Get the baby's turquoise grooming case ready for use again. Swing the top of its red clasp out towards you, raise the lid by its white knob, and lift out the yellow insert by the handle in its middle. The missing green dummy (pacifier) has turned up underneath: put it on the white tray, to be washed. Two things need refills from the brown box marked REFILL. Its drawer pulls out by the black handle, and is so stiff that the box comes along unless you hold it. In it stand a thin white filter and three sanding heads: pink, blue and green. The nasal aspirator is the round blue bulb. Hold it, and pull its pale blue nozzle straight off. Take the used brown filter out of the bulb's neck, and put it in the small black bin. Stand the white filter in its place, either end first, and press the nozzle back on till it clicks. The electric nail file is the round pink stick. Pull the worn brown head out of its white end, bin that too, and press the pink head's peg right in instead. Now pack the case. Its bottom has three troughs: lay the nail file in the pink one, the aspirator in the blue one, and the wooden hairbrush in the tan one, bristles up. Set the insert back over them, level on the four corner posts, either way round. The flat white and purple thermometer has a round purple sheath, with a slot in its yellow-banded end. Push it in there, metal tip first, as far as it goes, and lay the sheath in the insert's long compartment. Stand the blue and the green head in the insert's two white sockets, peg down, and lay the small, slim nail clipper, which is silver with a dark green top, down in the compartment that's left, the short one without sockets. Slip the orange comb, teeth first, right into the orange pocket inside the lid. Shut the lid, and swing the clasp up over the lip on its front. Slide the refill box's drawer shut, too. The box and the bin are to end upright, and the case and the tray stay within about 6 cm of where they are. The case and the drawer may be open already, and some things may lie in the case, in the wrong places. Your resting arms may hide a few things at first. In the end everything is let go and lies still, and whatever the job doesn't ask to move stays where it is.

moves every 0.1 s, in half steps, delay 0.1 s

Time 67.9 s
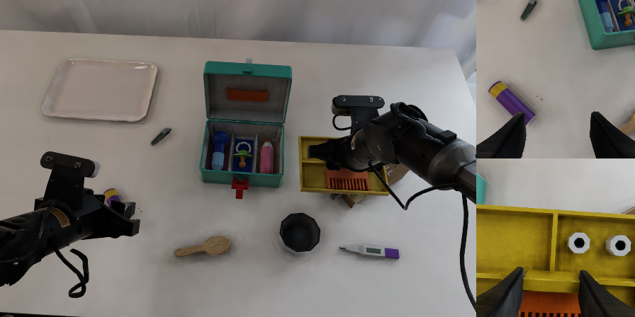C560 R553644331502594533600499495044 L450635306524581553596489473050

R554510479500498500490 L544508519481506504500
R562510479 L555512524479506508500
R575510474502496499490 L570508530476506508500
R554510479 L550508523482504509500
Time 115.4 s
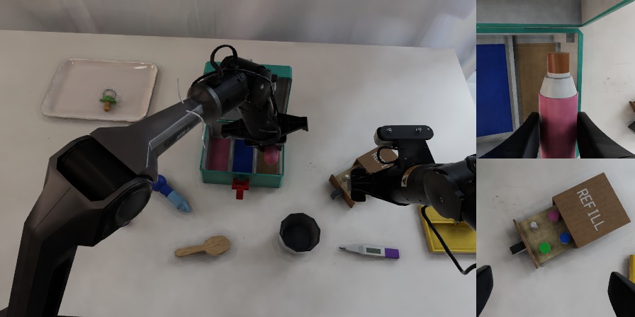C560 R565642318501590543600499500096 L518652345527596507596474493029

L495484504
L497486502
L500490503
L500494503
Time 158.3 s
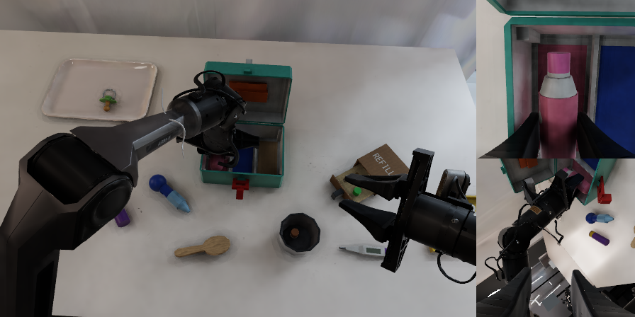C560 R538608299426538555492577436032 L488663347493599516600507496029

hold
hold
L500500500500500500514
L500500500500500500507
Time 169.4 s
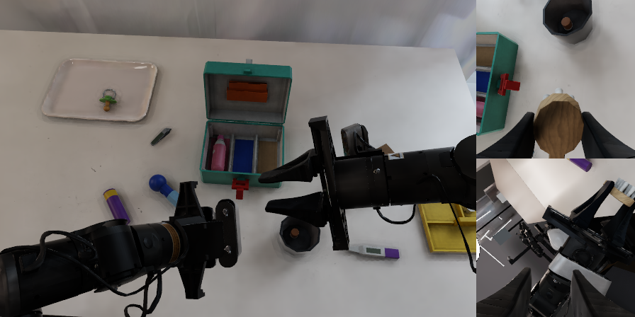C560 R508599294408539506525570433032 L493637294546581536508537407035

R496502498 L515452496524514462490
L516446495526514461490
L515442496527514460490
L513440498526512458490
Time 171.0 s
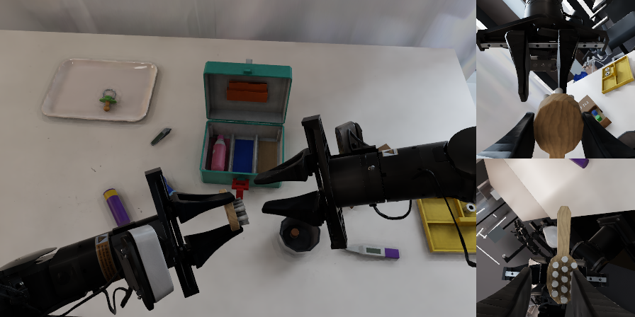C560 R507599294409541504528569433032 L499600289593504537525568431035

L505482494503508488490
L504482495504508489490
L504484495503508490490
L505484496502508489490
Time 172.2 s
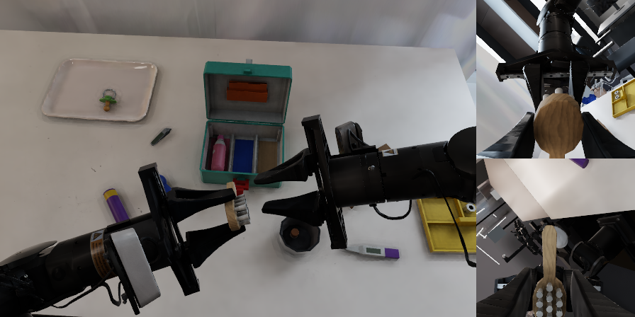C560 R507599294409541504528569433032 L500593287595491530527570434035

hold
hold
hold
hold
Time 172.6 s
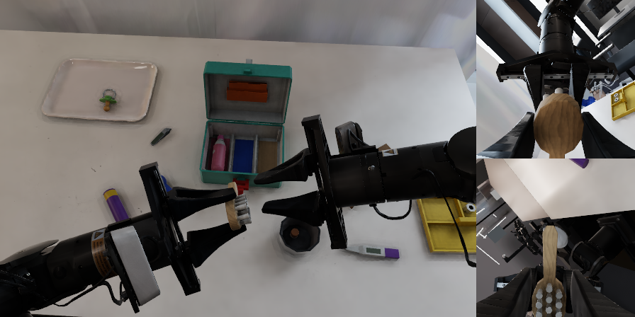C560 R507599294409541504528569433032 L500593287595490529528568433035

R482504499506498501500
R466506498510498503500
R461508502512500503500
R469506508511502502500
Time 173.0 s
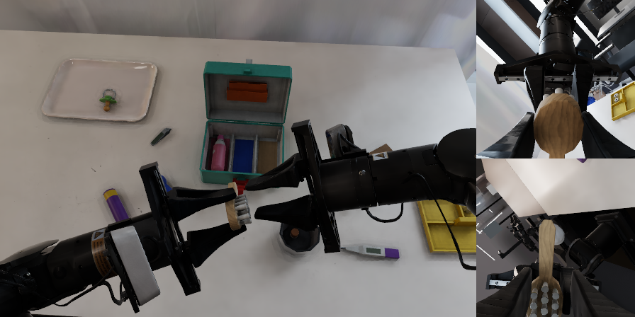C560 R504599292409540502530571436032 L500593287595490529528568433035

R474510509506504501500
R480512507
R483508508
R483508508
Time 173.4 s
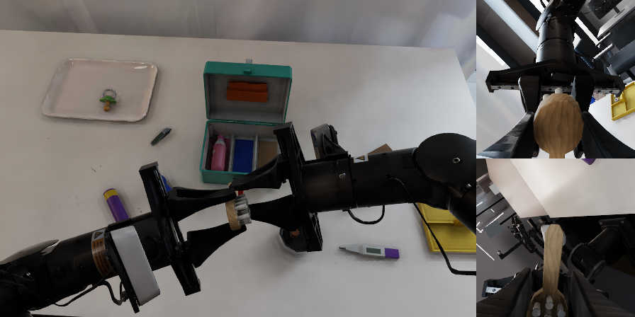C560 R499600293409540503530573438032 L500593287595490529528568433035

R483510508
R483508508
R489506508
R495504506
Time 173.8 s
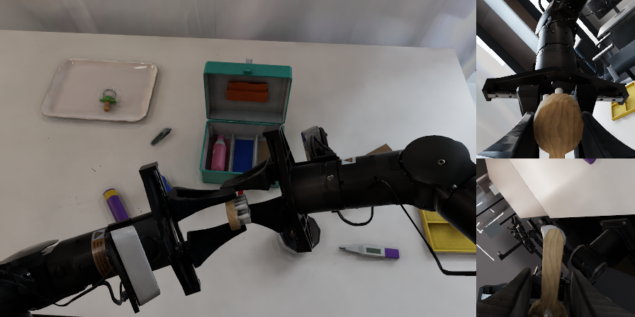C560 R497602293409540503530573438032 L500593287595490529528568433035

R498502507
R500500507
R500500507
R500500507
R501502504
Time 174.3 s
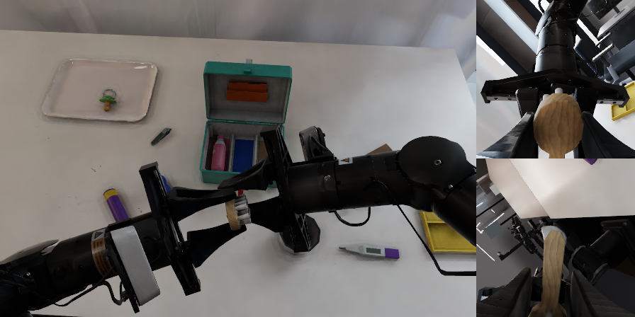C560 R496602293408540504529573438032 L500593287595490529528568433035

hold
hold
hold
hold
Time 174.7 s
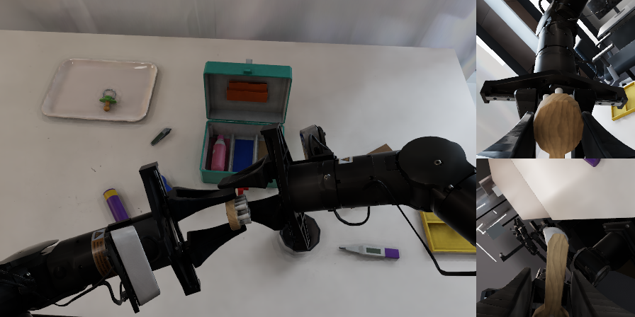C560 R496602294408540505528573438032 L500593287595490529528568433035

hold
hold
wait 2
R503500500501500502468
R507500500501500502468
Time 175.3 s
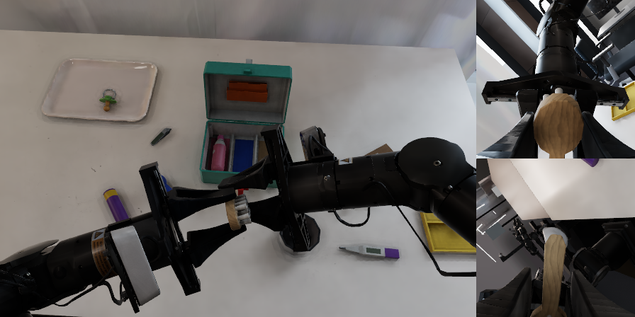C560 R496602294408540505528573438025 L500593287595490529528568433035

R506500498501498502484
R503498498502498499488
R503498498502498499488
R503496498502498499488
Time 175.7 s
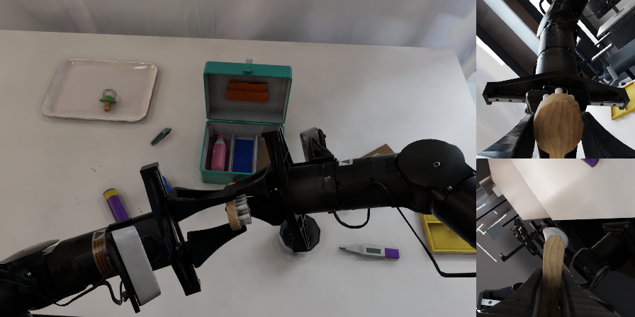C560 R496603294408540505528573438014 L500593287595491529527568432035

R503496498
R503496498
R503496498
R503496498
R503496498
R500496497
R500498497
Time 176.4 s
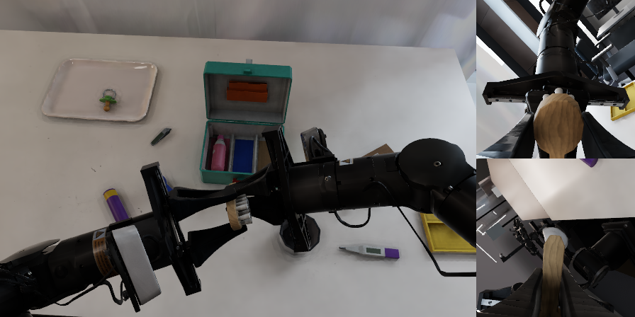C560 R497603294408540505528573437014 L501593287595490529527568432035

hold
hold
L500502503501498502523
L500502503501498502523
L500504503500498503519
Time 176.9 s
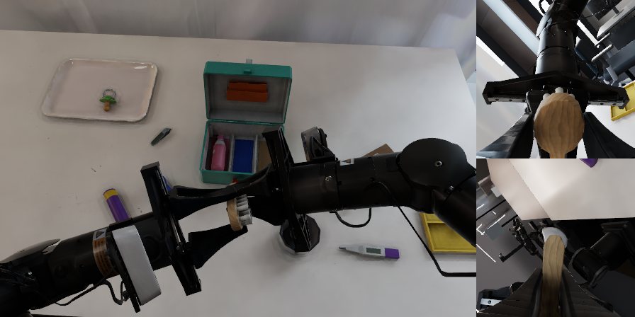C560 R497602293409540504529573439014 L501593287595490529527568432046

R498500504
R498500507497504502490
R498500507497504502490
R498500507
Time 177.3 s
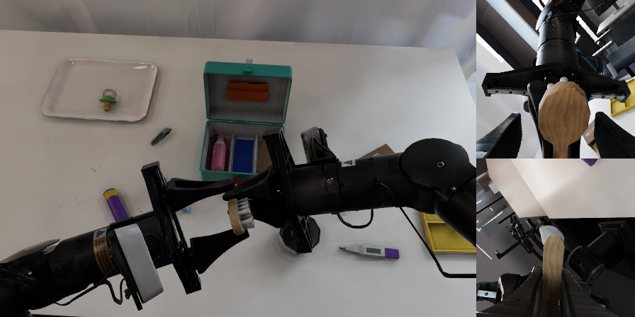C560 R497602293409540504530574440014 L500594287595492530527568432057

R499502506 L471506494501498502500
R499502506 L443514488504496505500
R500504503 L434514482505496504500
R506522521504498485490 L449522488510490510500
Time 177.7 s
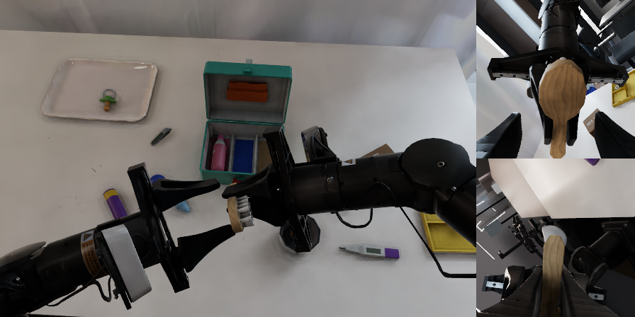C560 R497602293408539504529574440014 L495596288594494534528569434057

R513538540510494473490 L462530503518482517500
R518550554514490462490 L468540521519476526500
R522552556516488458490 L471546534521472532500
R522552553518486457490 L470548540519472536500
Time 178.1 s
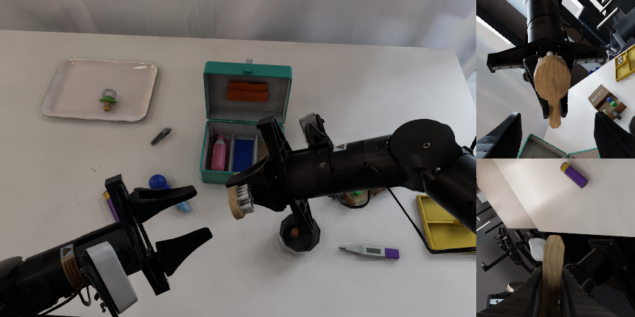C560 R498607300414551505540573444014 L488602290590501543526577442057

R521552552518486457490 L470548540518472537500
R522552553518486457490 L470548540514476539500
R522552553518486457490 L470548537513478540500
R521552552516486455490 L470546537510480543500
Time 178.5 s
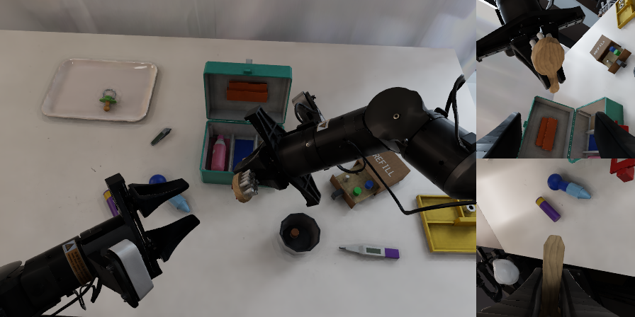C560 R502615311428569506560566454014 L483612297581516557516587452057

R523552550516486455490 L473542538508482544500
R522552549516486455490 L474538539505486544500
R520550550518486457490 L474538539504488545500
R521550552518486457490 L476542538499490546500
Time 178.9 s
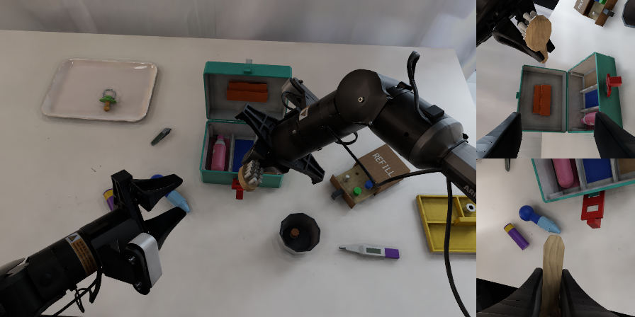C560 R505624320446584508577553464014 L478619303568533565498590457057

R521548554518488457490 L478542537496492548500
R524548555519488456490 L479540536493494548500
R524546555519488456490 L478538534490494547500
R524546555518486454490 L477538532488498547500
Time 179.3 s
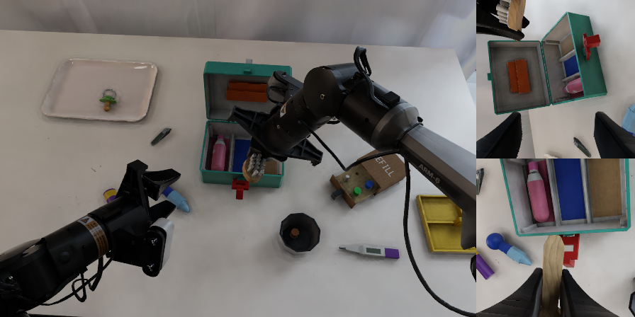C560 R508632329465593514589537474014 L474628309553552567478585452057

R522544556518486454490 L477538532485498546500
R523544558519488456490 L478540531481502544500
R523542558519488456490 L478540531478500541500
R523540558519488456490 L477538530476500541500
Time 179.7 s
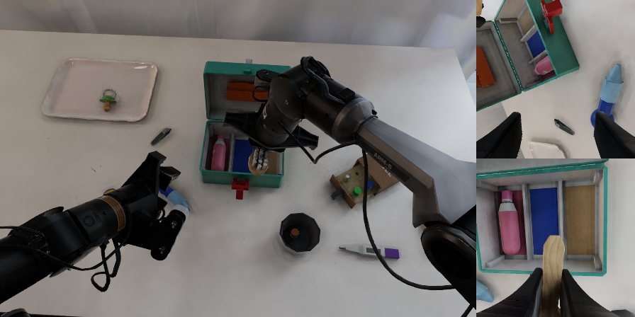C560 R512640338487597521597516484014 L470636314535571561457570443057

R522540559519488456490 L476538531474500539500
R523540560519488456490 L474538532472502539500
R523538560519488456490 L476538531469502536500
R517522540514492469490 L476540531467502532500
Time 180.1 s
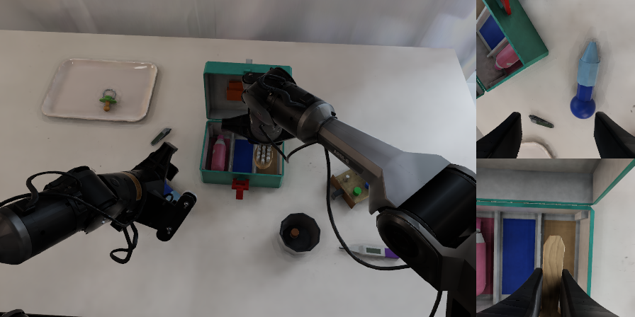C560 R515649348508595529599494491014 L466643320517586548443549434057

R510504520510496483490 L474540529464502532500
R504492509507498492490 L476538528463504528500
R501488504505500496490 L478532524466504521500
R501488504 L480526520471504514500
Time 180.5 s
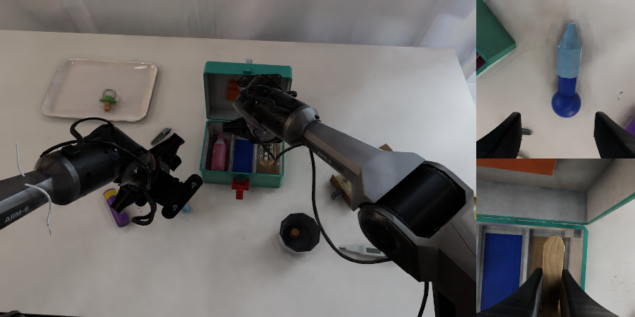C560 R517652351516593533599486494014 L462651325502596529437524426057

R500490503 L487514510482504509500
R500492503 L489512508485504506500
R500494500 L490510507486502505500
L490510510485502504500
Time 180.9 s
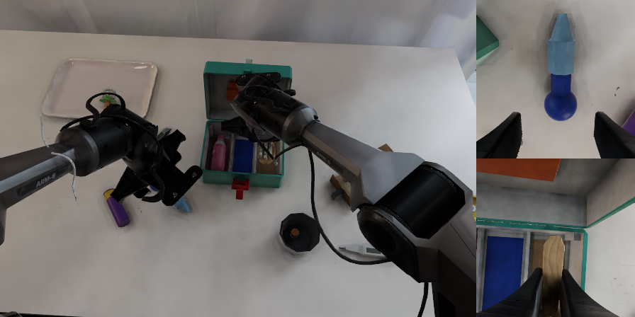C560 R516651352516592534599485494014 L460654327498598518435512425057

L490510510485502504500
L490508510486504505500
L490508507486504505500
L490506507488502504500
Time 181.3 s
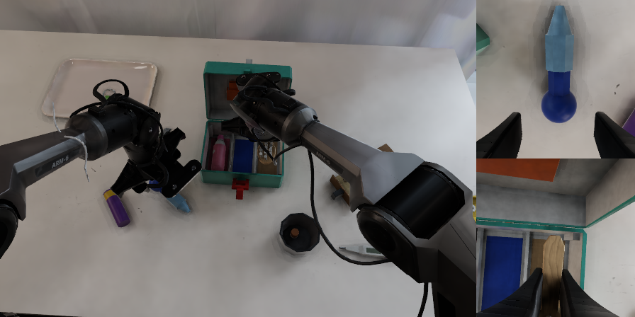C560 R516651352517592535599485494013 L459657329496599510434505425057

L494502505491502502500
L496500501
L497498500
L497496500
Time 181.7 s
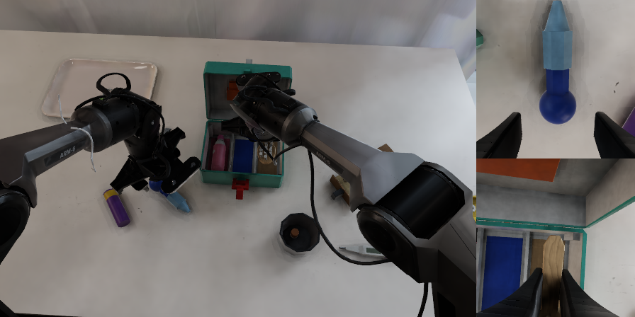C560 R516651352516592535599485494013 L458658329495600506434501425057

L497496500
L497496500
L498496501
hold
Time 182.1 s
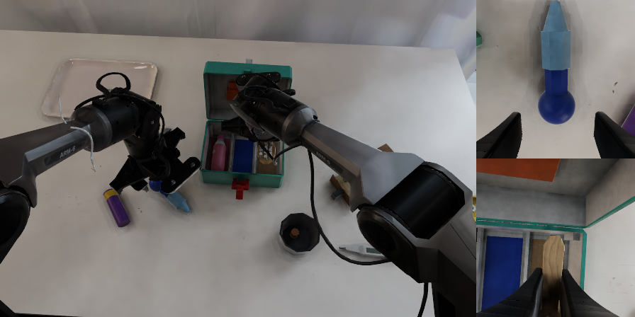C560 R516651352516592535599485494013 L458658329495600505434501425057

hold
hold
hold
R502526499
R503546498
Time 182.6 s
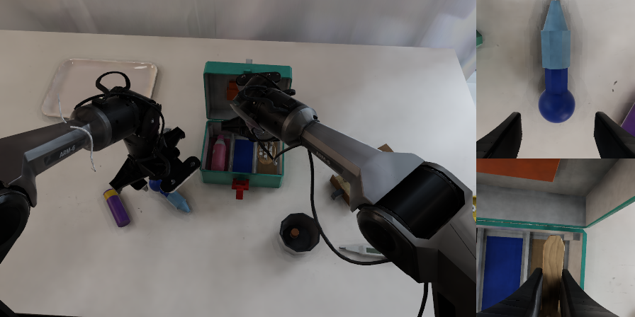C560 R516651352517592535599485493013 L458658329495600505433500425057

R505552496502500499490
R503554498
R502554499
R502552499
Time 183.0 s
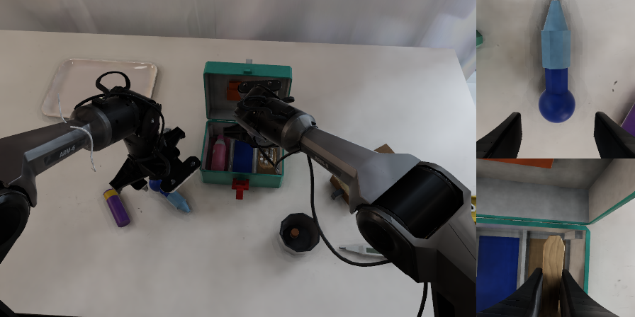C560 R517656352517592536599485492013 L458658329495600505433500425057

R502548496
R502542496
R502532496
R502532496
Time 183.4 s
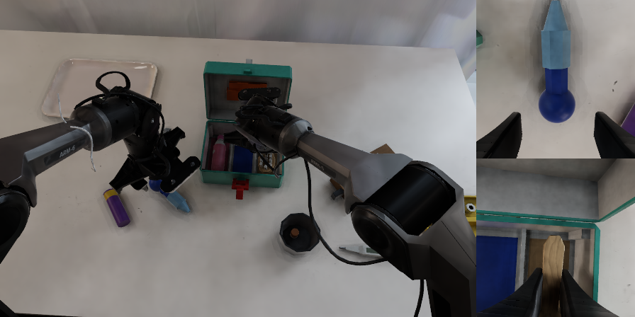C560 R517660352517592536599485492013 L458658329495600505433500425057

R502534496
R502536496
R502536496
R504530495
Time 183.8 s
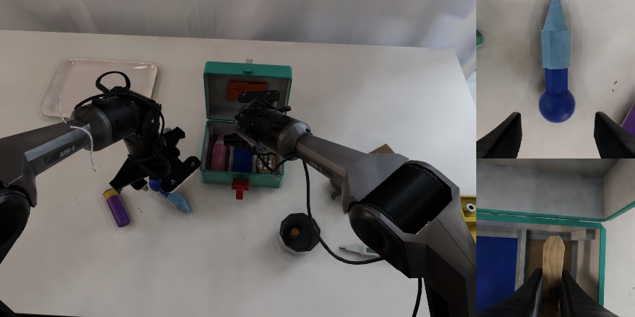C560 R517663352517592536599485492013 L458658329495600505433500425057

R504526495
R504522495
R504520495
R504520495
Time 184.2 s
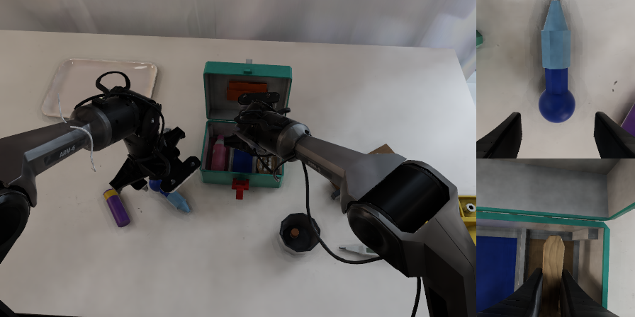C560 R517664352517592536599485492013 L458658329495600505433500425057

R504520495
R502516496
R500510497
hold
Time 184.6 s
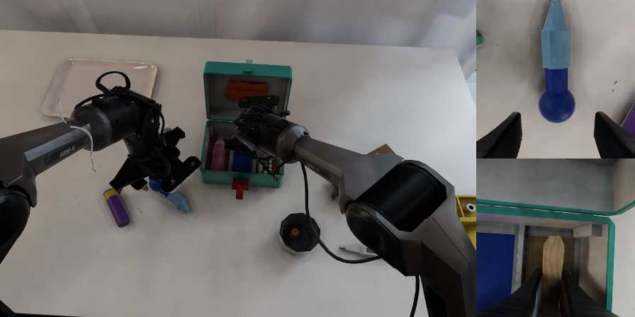C560 R517666351517592535599484493013 L458658329495600505433500425057

hold
hold
hold
R500500500501500502514 L496528505501498502500
R500500500501500502510 L494552509
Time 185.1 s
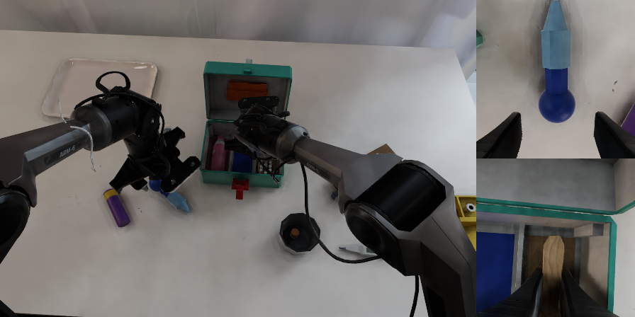C560 R517666351517592535599484493015 L458658329495600505433500425057

R500498500501500502506 L494550509
R500476500 L495550506
R499460498 L498544504
R500450497 L498544504
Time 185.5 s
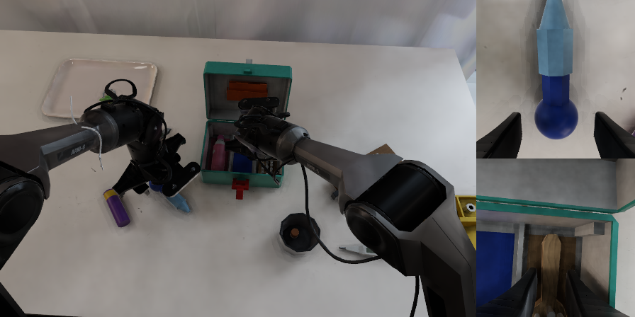C560 R517666351517592536599485493023 L457665330494600504433499425057

R498460497 L500532503
R498462497 L498520501
R496466498 L498512501
R496466498 L500508500
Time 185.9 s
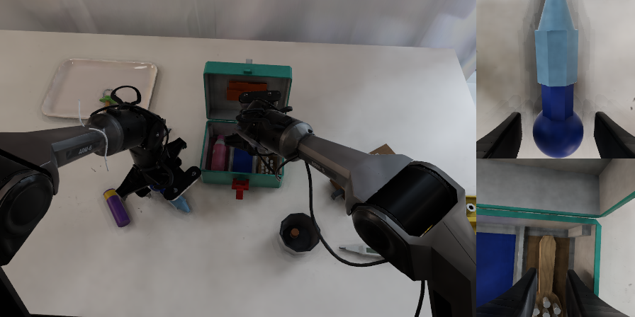C560 R518661351517592536599485493023 L457668330494600505433500426057

R495466496 L499508498
R495468496 L499508498
R496468498 L500508500
R496470498 L500504500
